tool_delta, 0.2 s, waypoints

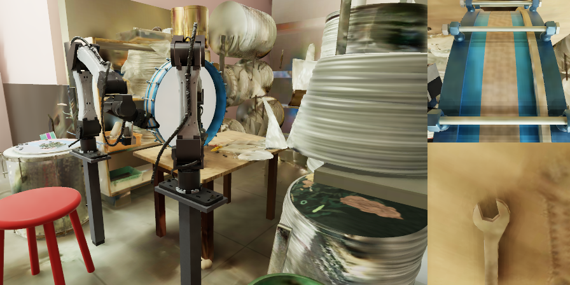R -77 285 1013, -1 100 8, 97 3 -26, 34. L -245 165 1054, 62 45 64, -69 -7 72, 71. Camera 325, 0 22 98, 100 0 0

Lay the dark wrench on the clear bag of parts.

R499494510502501501501 L500500500500500500459
